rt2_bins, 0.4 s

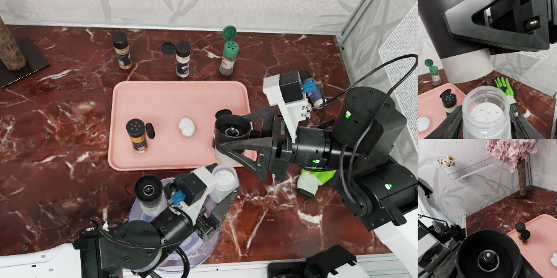R 207 -86 309, 24 96 -16, 89 -28 -36, 52. L 160 -83 233, 64 -77 -1, -76 -64 9, 52. Camera 7 -1 711, 43 -11 -89, -6 -99 10

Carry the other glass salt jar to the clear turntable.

0 113 132 112 127 125 127 224 128 128 128 129 128 128 226
